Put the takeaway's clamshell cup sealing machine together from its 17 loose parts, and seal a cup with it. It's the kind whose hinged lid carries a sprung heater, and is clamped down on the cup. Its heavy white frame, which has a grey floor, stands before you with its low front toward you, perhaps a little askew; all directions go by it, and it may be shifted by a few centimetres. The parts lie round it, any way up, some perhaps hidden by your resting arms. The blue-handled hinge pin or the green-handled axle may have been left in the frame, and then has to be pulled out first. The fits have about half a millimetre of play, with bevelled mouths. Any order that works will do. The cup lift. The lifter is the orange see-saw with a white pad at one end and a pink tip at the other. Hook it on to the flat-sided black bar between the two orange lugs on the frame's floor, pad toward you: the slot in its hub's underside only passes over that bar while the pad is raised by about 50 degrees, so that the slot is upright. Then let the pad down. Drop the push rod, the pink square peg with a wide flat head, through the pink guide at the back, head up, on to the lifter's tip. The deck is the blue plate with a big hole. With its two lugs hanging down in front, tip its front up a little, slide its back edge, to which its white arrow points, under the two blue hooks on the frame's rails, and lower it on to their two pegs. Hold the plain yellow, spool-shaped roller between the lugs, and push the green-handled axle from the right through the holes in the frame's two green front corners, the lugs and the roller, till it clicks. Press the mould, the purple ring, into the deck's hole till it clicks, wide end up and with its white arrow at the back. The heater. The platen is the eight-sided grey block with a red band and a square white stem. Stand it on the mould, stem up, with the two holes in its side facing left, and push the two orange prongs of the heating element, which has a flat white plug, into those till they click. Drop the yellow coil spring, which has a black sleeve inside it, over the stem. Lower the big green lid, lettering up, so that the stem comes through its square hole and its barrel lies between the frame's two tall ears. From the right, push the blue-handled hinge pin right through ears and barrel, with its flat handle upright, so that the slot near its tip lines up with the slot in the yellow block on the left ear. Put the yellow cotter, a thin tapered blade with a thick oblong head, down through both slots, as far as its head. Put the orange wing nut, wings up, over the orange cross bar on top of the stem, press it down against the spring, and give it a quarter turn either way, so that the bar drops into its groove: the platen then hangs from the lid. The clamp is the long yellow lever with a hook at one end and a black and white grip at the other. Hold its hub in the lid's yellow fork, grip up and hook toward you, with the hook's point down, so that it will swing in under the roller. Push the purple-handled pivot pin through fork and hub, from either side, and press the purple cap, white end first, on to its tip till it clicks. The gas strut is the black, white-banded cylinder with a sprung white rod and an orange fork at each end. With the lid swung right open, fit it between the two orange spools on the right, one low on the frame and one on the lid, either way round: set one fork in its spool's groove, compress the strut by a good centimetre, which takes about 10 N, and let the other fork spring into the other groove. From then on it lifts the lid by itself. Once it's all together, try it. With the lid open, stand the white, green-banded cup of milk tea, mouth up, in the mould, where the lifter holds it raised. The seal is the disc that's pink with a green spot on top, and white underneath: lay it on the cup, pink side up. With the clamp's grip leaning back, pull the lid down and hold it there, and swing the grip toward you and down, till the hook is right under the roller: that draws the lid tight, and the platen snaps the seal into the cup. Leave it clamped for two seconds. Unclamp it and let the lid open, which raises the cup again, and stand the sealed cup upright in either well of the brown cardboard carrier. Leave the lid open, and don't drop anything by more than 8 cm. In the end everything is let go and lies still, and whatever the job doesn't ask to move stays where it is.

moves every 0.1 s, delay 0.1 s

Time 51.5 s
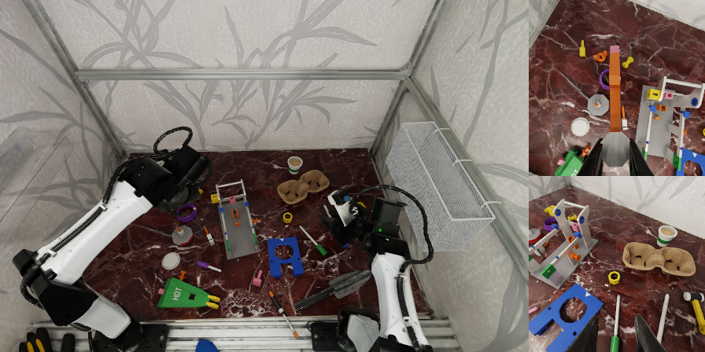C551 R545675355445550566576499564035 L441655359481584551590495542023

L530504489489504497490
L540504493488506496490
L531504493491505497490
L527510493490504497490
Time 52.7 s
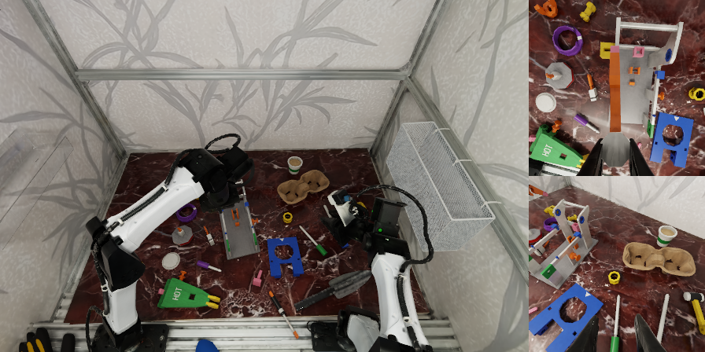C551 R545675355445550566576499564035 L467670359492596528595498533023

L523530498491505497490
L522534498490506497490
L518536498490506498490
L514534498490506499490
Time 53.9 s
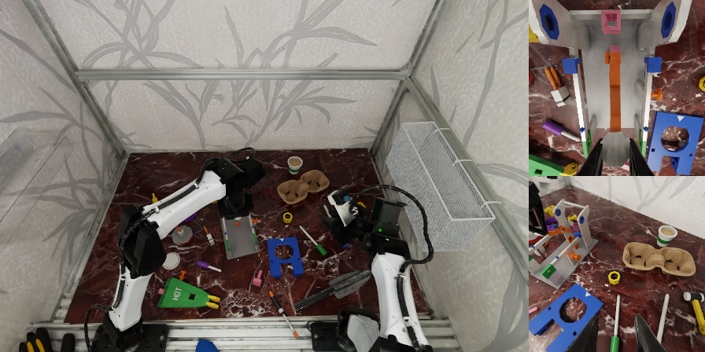C551 R545675355445550566576499564035 L477690362498599513597499526023

L496512502497501501490
L496513502497501501490
L496511501497501501490
L497508500497501501490
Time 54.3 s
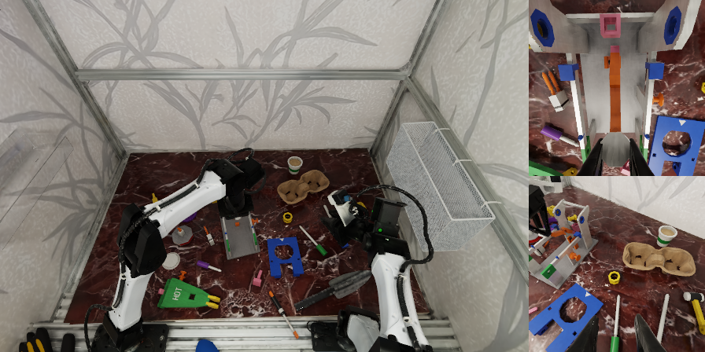C551 R545675355445550566576499564035 L476692363498599513597499525023

L498505498497501501490
L498505497497501501490
L498504497497501501490
L497504497497501501490
L497503497497501501490
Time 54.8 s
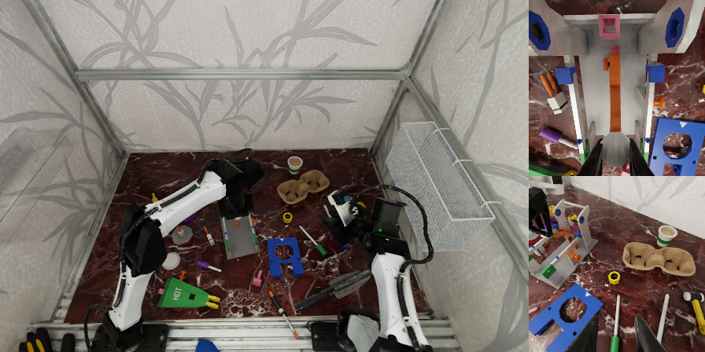C551 R545675355445550566576499564035 L476693364498599513597498525023

L497502497
L497501497
L498500498
hold
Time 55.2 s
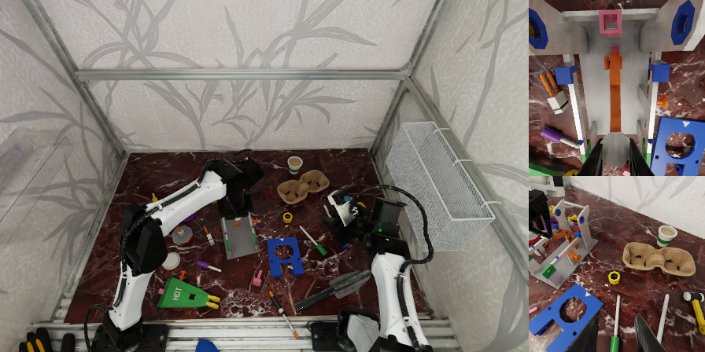C551 R545675355445550566576499564035 L476694363498599511597499524023

hold
hold
hold
hold
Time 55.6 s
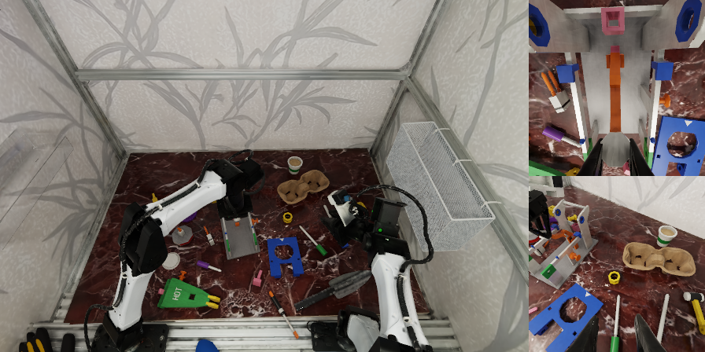C551 R545675355445550566576499564035 L476694363497599510597500524023

L500502502
L499505505
L500504505
L500506505
L501506506
L501505505501499499490
L500507506
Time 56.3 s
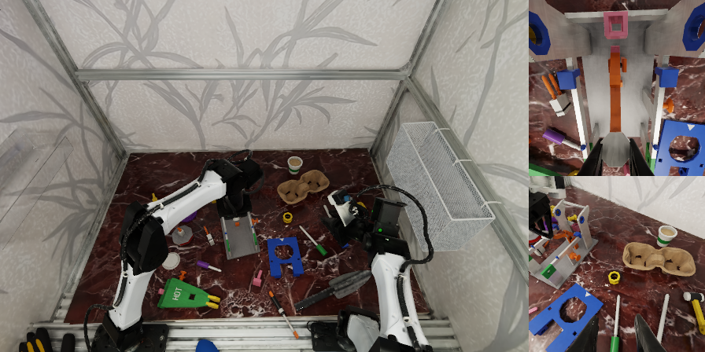C551 R545675355445550566576499564035 L475695364497599510597501525023

L500509506
L501508505
L501506504
L502504503
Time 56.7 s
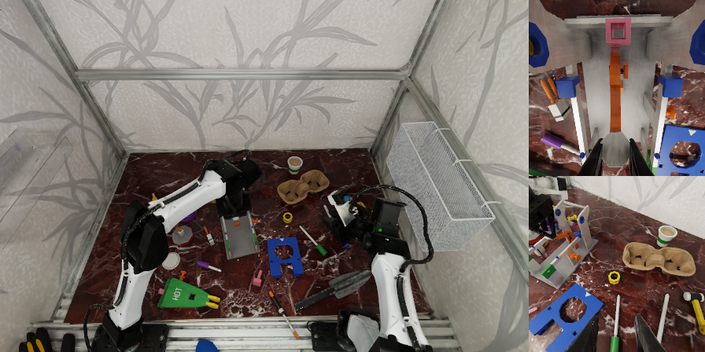C551 R545675355445550566576499564035 L474697365497599510597501526023

L502503501
L502503501
L502503501
L502502501
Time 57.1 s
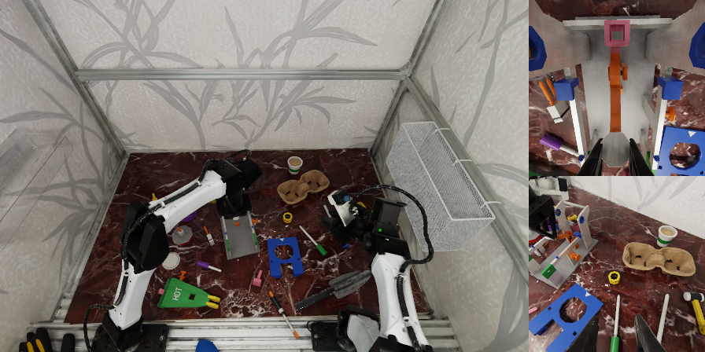C551 R545675355445550566576499564035 L474697366497599510597500526023

hold
hold
hold
hold
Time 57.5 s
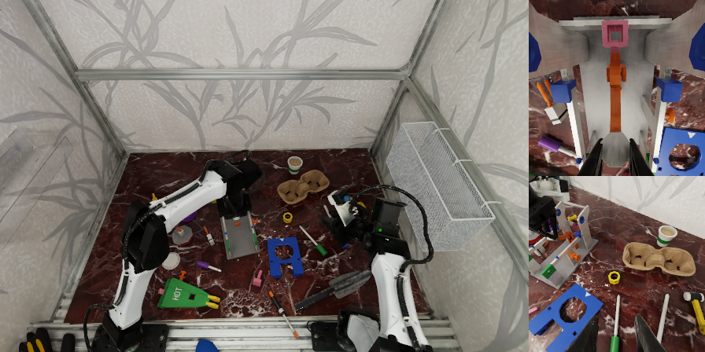C551 R545675355445550566576499564035 L475698366497599511597500526023

hold
L500502499
L500504499
L500506499
L500506500
L500506500
L500507500
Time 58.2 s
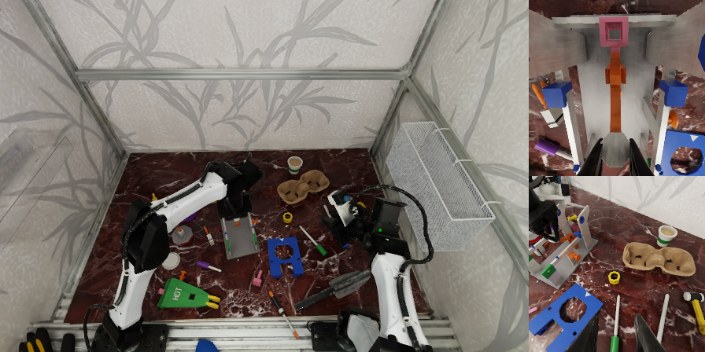C551 R545675355445550566576499564035 L475700366497599510597500525023

L500506500
L500507500
L500507500
L500507500
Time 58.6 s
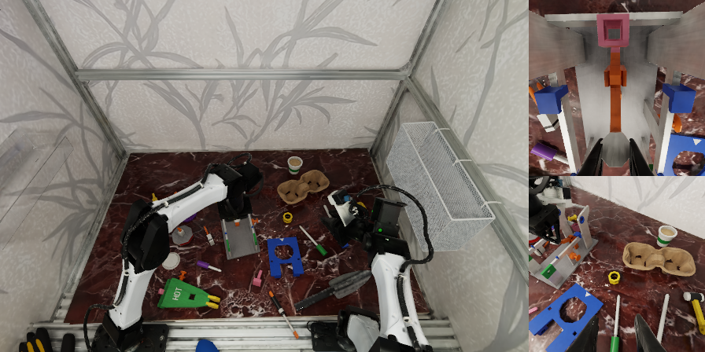C551 R545675355445550566576499564035 L475702366497599511597500525023

L500505500
L500502500
hold
hold
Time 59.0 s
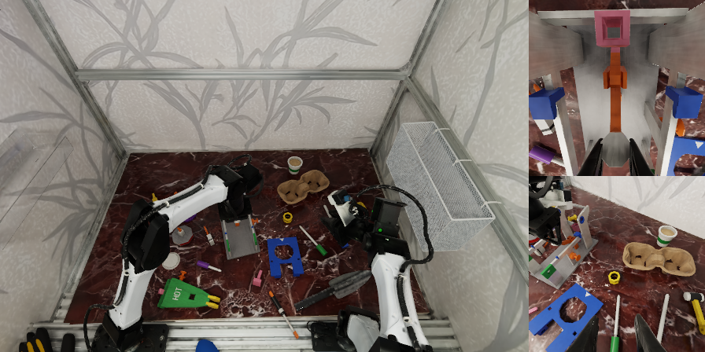C551 R545675355445550566576499564035 L475703366497599511597500525023

L501503498506500502490
L501505497511500503490
L501508497516499504490
L501509498518498505490
L501509498519497505490
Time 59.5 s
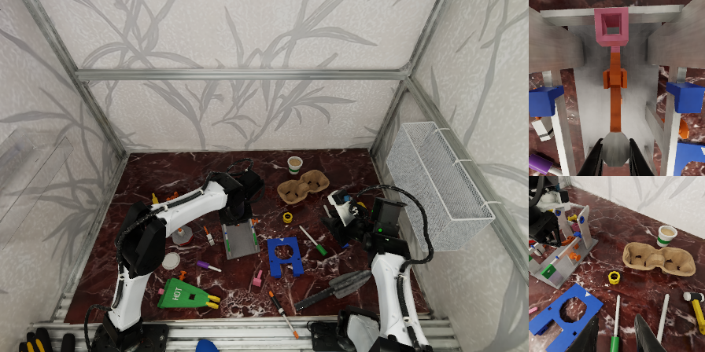C551 R545675355445550566576499564035 L475705366495598521597500524023

L501510498519497504490
L501510499519497504490
L500510499518497503490
L500507500513498502514
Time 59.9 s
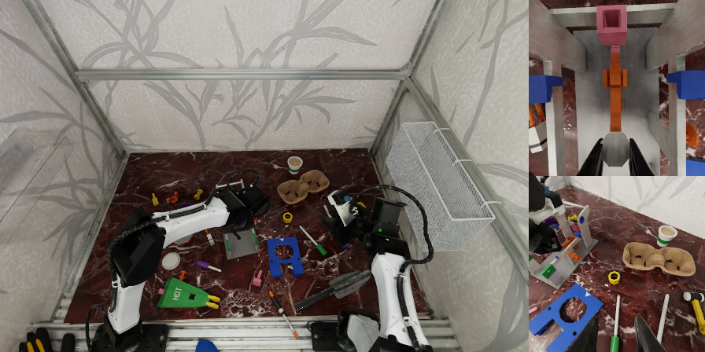C551 R545675355445550566576499564035 L475708365489591540597501524023

L500504500507498500508
L501500500502499499506
L504494503503498498500
L505486499503498498500
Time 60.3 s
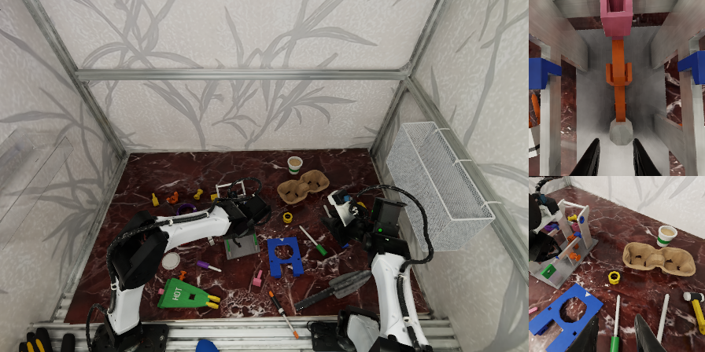C551 R545675355445550566576499564035 L474711364486588545597503524031

L506478495503498498500
L505470492503499498500
L507462490503499498500
L508456485504500497500
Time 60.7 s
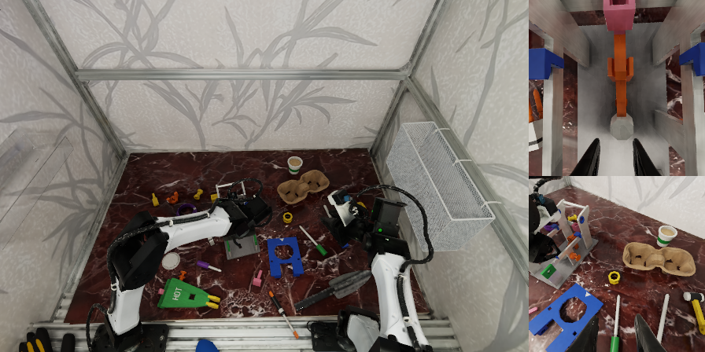C551 R545675355445550566576499564035 L475711362485588544597503525031

L508451480505500497500
L509458470505505497519
L510467463505509498519
L508476462505512499510
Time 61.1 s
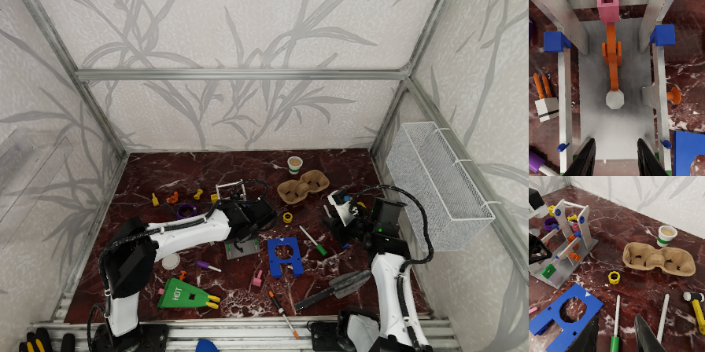C551 R545675355445550566576499564035 L478703356488589545597502522039

L505486460504513500500
L507490462505513499500
L510490464506513498500
L513491464506514497500
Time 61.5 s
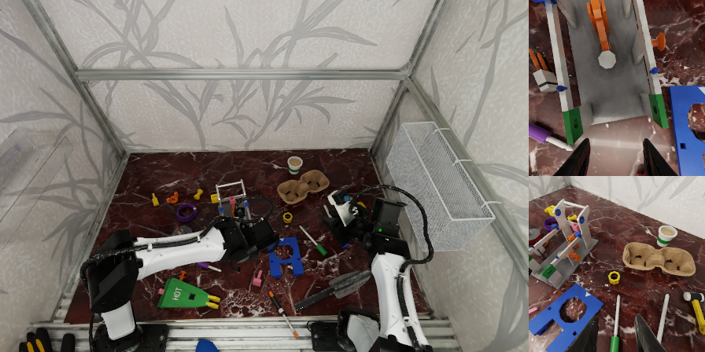C551 R545675355445550566576499564035 L481702340495589546600502507049

L514492465507514497500
L513494466507514497500
L513497468507514496500
L513497472506513496500
